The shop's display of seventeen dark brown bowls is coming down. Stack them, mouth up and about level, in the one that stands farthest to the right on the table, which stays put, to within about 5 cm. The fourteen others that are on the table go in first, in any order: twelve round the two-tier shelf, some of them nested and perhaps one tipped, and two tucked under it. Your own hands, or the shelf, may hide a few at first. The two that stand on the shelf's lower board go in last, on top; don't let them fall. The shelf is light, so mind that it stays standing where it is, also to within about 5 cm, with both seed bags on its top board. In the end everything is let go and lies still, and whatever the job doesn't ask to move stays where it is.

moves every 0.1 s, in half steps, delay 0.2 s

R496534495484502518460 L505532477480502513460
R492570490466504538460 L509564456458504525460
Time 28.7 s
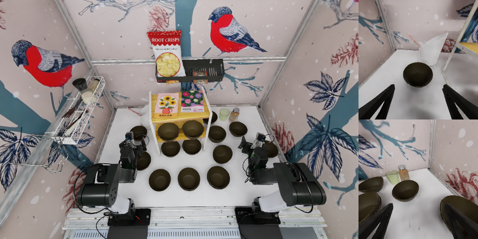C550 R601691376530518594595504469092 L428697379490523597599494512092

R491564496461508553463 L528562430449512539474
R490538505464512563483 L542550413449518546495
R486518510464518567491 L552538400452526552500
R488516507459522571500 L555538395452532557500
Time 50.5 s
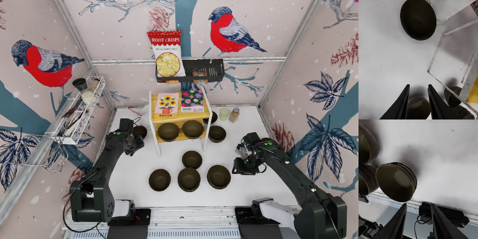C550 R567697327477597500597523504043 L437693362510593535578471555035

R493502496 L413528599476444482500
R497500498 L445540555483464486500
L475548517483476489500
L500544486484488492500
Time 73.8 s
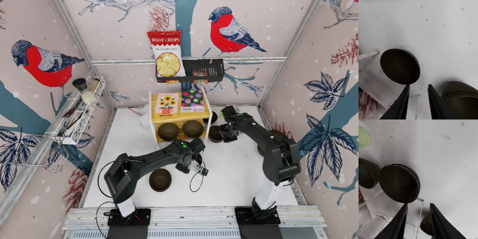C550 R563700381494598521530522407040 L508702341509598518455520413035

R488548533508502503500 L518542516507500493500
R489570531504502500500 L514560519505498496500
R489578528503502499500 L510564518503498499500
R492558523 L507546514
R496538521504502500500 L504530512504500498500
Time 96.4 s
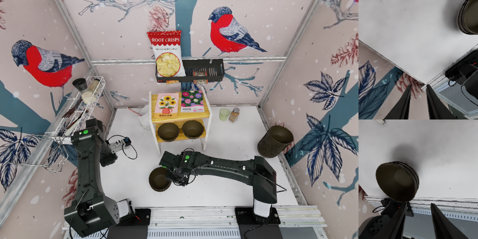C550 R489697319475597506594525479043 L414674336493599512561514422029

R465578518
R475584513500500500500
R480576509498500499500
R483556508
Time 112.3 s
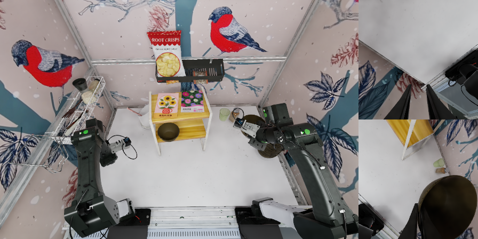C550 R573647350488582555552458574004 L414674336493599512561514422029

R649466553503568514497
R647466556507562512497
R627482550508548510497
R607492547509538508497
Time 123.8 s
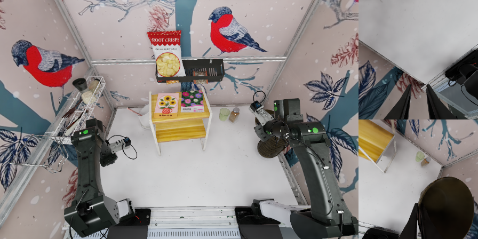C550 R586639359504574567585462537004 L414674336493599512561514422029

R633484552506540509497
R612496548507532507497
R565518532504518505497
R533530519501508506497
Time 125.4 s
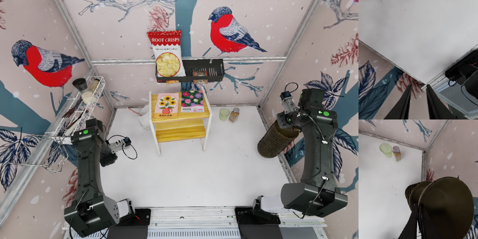C550 R617643371523576561594468505004 L414674336493599512561514422029

hold
R496522500492498505497
R493544500485498509497
R493560500478498512497
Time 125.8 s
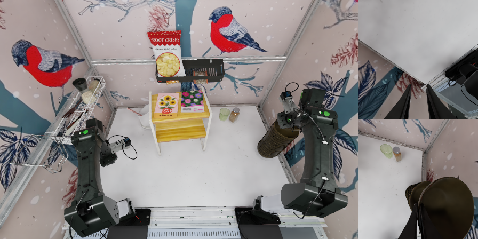C550 R617643371522576561595468505004 L414674336493599512561514422029

R496572502472498513497
R499574502474500512497
R500568500476500511497
R499554494481500507497
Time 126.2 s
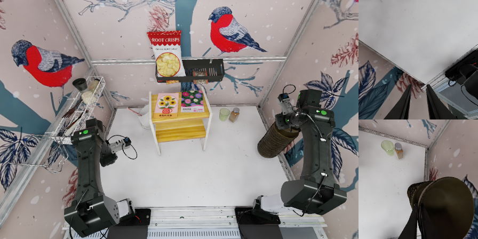C550 R617648372519580557596472507004 L414674336493599512561514422029

R498542492487500506497
R497532493488500504497
R498522496491500503497
R499512497493500503497
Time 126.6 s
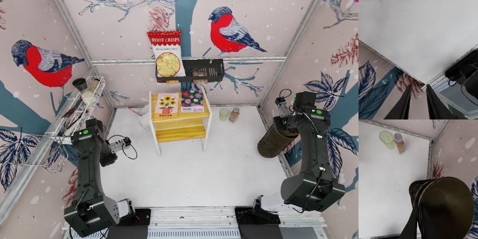C550 R617655371517584552597475509004 L414674336493599512561514422029

R499512497493500503497
R499512497493500503526
R499512497494498501526
R496516488488500504519
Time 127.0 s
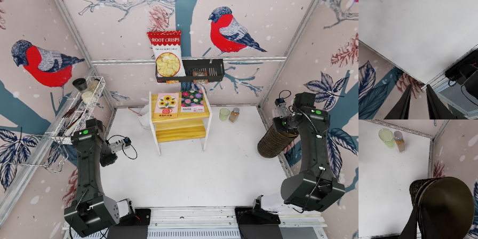C550 R617656371516585551597476509007 L414674336493599512561514422029

R491522477484500506500
R485500464482500505500
R481474455485498505500
R480432457492498502500
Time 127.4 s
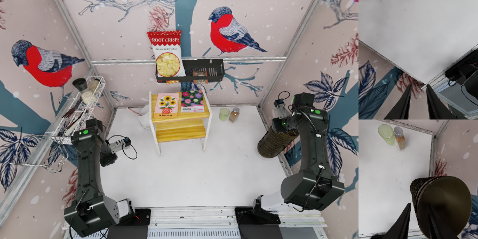C550 R616658370515587547597478510029 L414674336493599512561514422029

R481410459497498501500
R479418448500498500500
R474440433497498501500
R473472428493498503500
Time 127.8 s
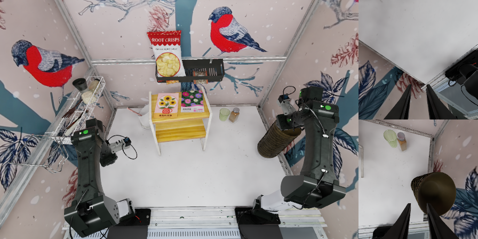C550 R615647367515586548597478510029 L414674336493599512561514422029

R476478430496498500500
R483484449
R488490466
R494500480
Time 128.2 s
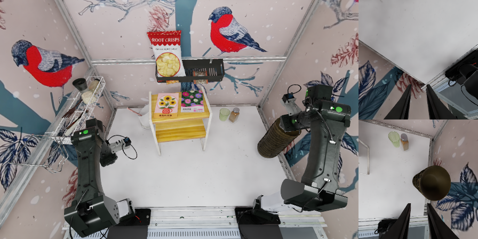C550 R612639359515586549597478509029 L414674336493599512561514422029

R496504488
R498504489
R498504489
R498502492
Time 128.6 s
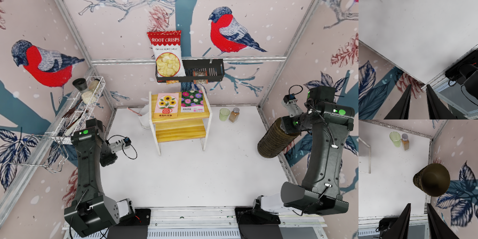C550 R611638356516585550597477509029 L414674336493599512561514422029

R498502492
R499500494
hold
hold
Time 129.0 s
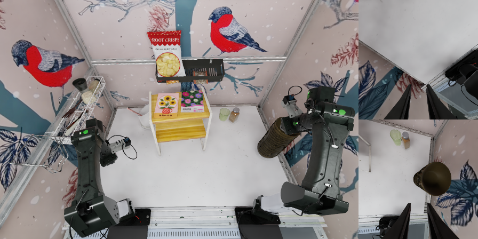C550 R611638356515586548597477510029 L414674336493599512561514422029

hold
hold
hold
hold
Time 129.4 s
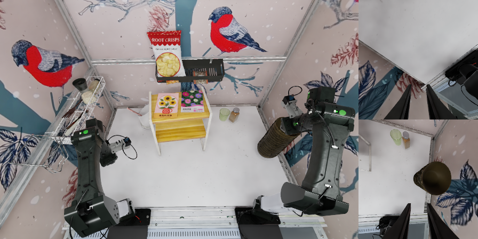C550 R611638355515586548597477510029 L414674336493599512561514422029

hold
hold
hold
hold
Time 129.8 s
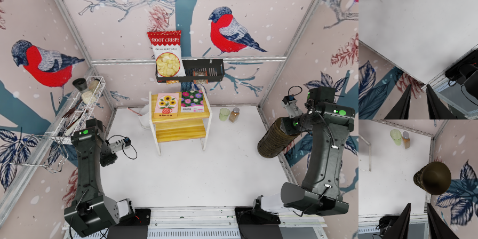C550 R611638355515586548597477510029 L414674336493599512561514422029

hold
hold
hold
hold
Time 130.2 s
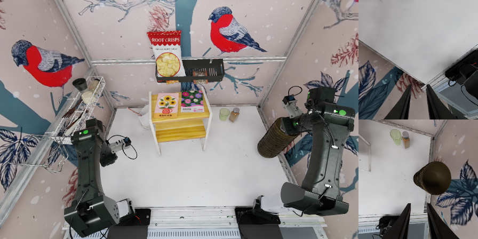C550 R611638355515586548597477510029 L414674336493599512561514422029

hold
hold
hold
hold
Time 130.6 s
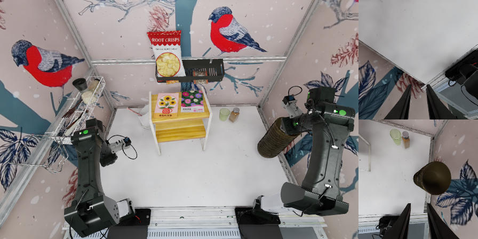C550 R611638355515586548597477510029 L414674336493599512561514422029

done
